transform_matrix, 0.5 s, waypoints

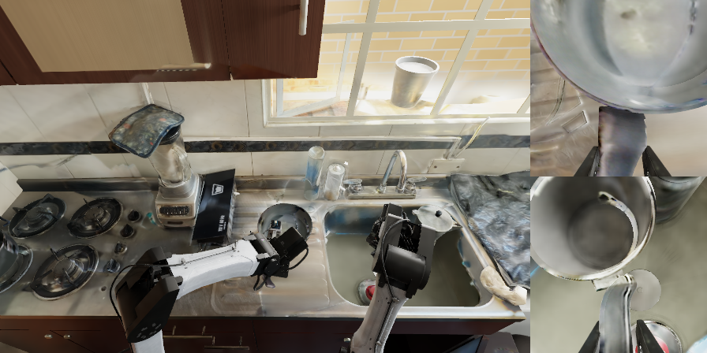R 401 -450 151, 31 -31 -90, -71 -71 0, 28. L 279 -49 271, 46 -1 -89, -14 -99 -7, 37. Camera -116 -62 1043, 70 4 -71, 2 -100 -3
right matrix: 0.633 -0.708 0.313 0.401 -0.636 -0.706 -0.312 -0.450 0.442 -0.002 -0.897 0.151; gripper: 0.028
left matrix: 0.874 -0.142 0.464 0.279 -0.156 -0.988 -0.007 -0.049 0.459 -0.066 -0.886 0.271; gripper: 0.037

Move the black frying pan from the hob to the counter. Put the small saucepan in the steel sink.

right gripper: 0.000
left matrix: 0.863 -0.125 0.489 0.282 -0.161 -0.986 0.032 -0.041 0.479 -0.107 -0.872 0.273; gripper: 0.000
